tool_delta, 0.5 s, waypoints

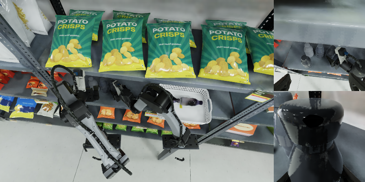R -147 876 531, -61 26 74, 77 -1 64, 70. L -236 606 376, 3 55 84, 100 -2 -2, 93. Camera 928, 0 86 50, 100 0 0

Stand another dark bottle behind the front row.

R518522427496500512501 L500500500500500500500
